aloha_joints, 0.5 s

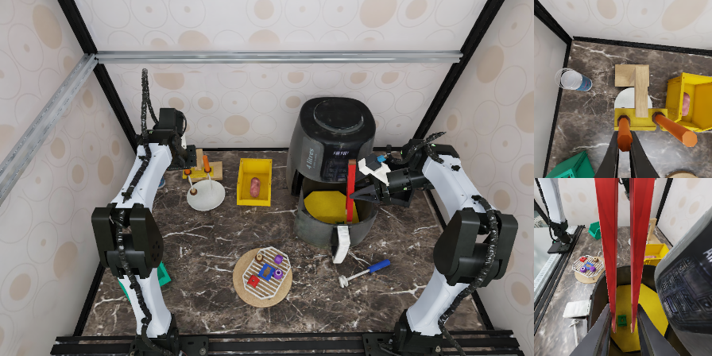R joints -5 105 93 -80 -62 -92, 352 -194 240, 9 88 -46, 99 -10 0, 31. L joints -3 111 107 -55 -4 -6, 489 302 208, 51 6 -86, 10 -99 0, 14. Camera -121 58 884, 63 -2 -78, -2 -100 1
[-0.045, 1.942, 1.861, -0.954, -0.067, -0.109, 0.15, -0.095, 1.828, 1.623, -1.389, -1.085, -1.600, 0.33]

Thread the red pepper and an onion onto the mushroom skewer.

[-0.082, 1.659, 1.567, -0.926, -0.040, -0.061, 0.00, -0.095, 1.828, 1.623, -1.389, -1.085, -1.600, 0.32]
